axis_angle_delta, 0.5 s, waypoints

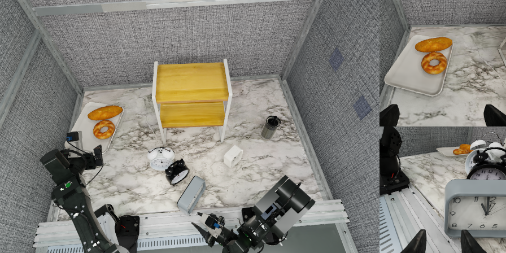R -7 -24 82, 59 78 -18, 80 -60 3, 38. L 247 371 220, 88 0 -48, -1 -100 0, 92. Camera -182 -6 997, 54 -2 -84, -6 -100 -2

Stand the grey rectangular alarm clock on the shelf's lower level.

right position: -0.1 1.1 0.8; rotation: 0.77 0.51 0.37 4.6; gripper: 3.7
left rotation: 0.08 -0.13 -0.99 0.1
